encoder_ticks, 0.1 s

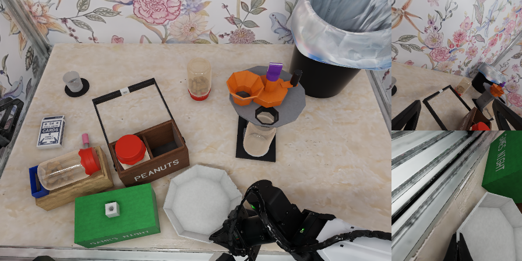R joints 49 78 19 10 -33 -74, 115 -29 33, -5 77 -63, 71 47 52, 3. L joints 43 80 32 61 74 -46, 323 392 261, 86 -51 7, -46 -70 55, 92. Camera 3 -1 710, 51 3 -86, 3 -100 -2
2609,2939,2267,2163,1674,1209,3,2540,2962,2407,2741,2889,1529,92

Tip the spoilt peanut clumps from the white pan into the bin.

2609,2936,2269,2151,1676,1208,24,2532,2975,2415,2725,2882,1558,72
